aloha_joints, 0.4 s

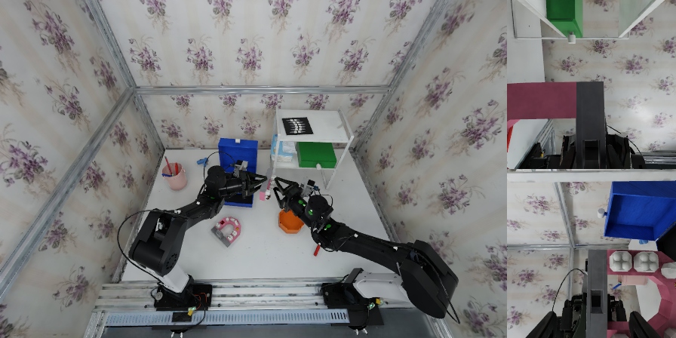R joints 42 74 34 39 5 91, 317 -40 254, 81 59 -3, -3 0 -100, 59. L joints -23 95 50 44 54 -91, 342 12 249, 23 -97 -1, 2 -1 100, 21. Camera -119 65 882, 63 -2 -77, -1 -100 1
[-0.395, 1.657, 0.872, 0.766, 0.945, -1.585, 0.23, 0.728, 1.290, 0.588, 0.677, 0.094, 1.588, 0.63]

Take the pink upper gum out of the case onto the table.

[-0.397, 1.650, 0.871, 0.757, 0.940, -1.584, 0.00, 0.710, 1.410, 0.664, 0.712, 0.049, 1.605, 0.62]
